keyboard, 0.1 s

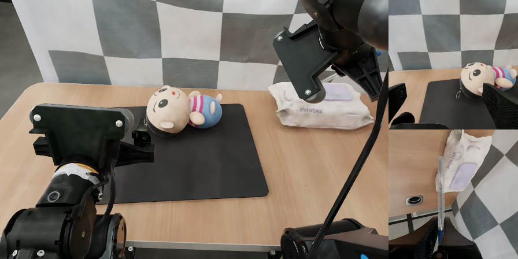R 261 239 403, 53 69 49, -30 -39 87, 7. L -137 314 338, 1 21 98, 100 6 -2, 100. Camera 467, 1 69 72, 100 -1 0

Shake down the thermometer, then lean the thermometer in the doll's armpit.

R> r7 s3 i1 x7
